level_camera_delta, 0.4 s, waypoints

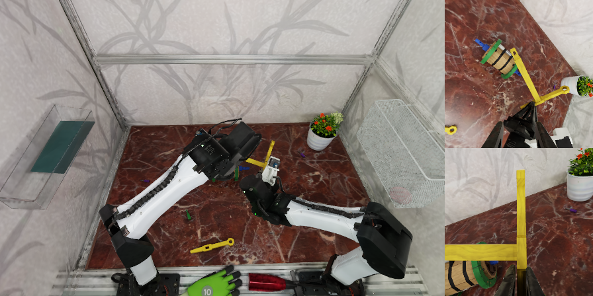R 157 714 464, 17 34 93, 95 21 -25, 10. L 23 566 417, 10 77 63, 69 -51 52, 33. Camera 885, 0 78 63, 100 -1 0

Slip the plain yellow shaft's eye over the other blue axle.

R499537495459480496490 L460510436491542525514
